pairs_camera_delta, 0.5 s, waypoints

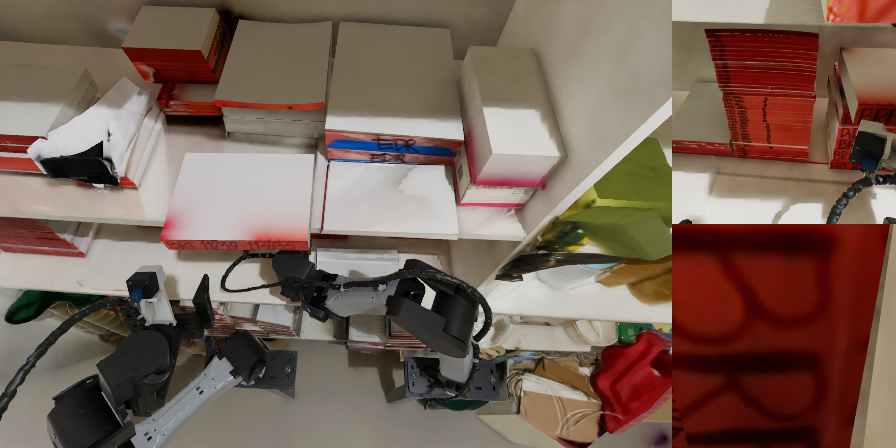R -89 -31 786, -4 -87 50, 3 -50 -87, 34. L -264 100 599, -5 -70 71, 100 -4 3, 82. Camera 887, 1 -48 -87

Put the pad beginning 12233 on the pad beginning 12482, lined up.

R: position x=+0 y=-1 z=+15 rotation rx=-2.8 ry=+2.4 rz=-1.9 grip=-34 | L: position x=+0 y=+0 z=+0 rotation rx=-0.1 ry=+0.1 rz=+0.1 grip=+1
